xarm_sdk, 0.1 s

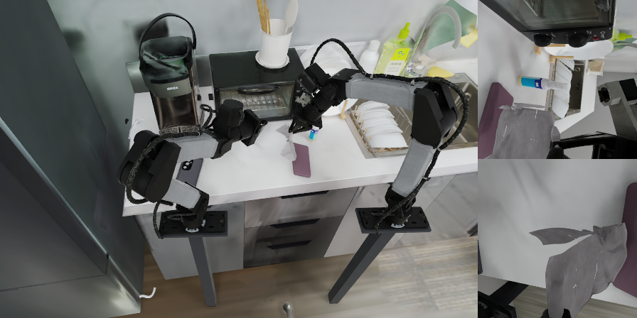R 260 -13 157, 10 46 -88, -5 -88 -47, 8. L 269 82 184, 63 -70 -34, 16 -32 94, 0. Camera -481 180 902, 64 -1 -77, -2 -100 0
right.set_servo_cartesian([260.0, -12.6, 156.7, -151.8, -3.4, -5.4])
right.set_gripper_position(77)
left.set_servo_cartesian([269.3, 82.2, 183.9, 110.0, -5.2, 40.3])
left.set_gripper_position(0)

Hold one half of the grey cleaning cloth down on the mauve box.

right.set_servo_cartesian([260.1, -12.5, 156.9, -151.8, -3.5, -5.4])
right.set_gripper_position(37)
left.set_servo_cartesian([256.9, 97.9, 141.1, 117.8, -4.1, 40.7])
